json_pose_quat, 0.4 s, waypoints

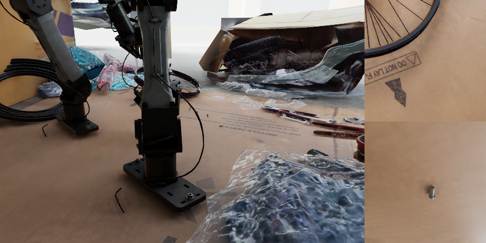R 200 -17 65, 12 -40 -91, 95 32 -2, 31. L 276 275 201, 48 0 -88, -1 -100 0, 25. Camera -290 -638 321, 61 72 -34, 76 -65 0
{"right": {"position": [0.200, -0.017, 0.065], "rotation": [0.167, 0.566, 0.796, -0.133], "gripper": 0.031}, "left": {"position": [0.276, 0.275, 0.201], "rotation": [0.001, -0.969, 0.003, -0.246], "gripper": 0.025}}

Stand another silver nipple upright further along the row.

{"right": {"position": [0.203, -0.014, 0.026], "rotation": [0.164, 0.576, 0.790, -0.131], "gripper": 0.032}, "left": {"rotation": [0.001, -0.969, 0.003, -0.247], "gripper": 0.026}}
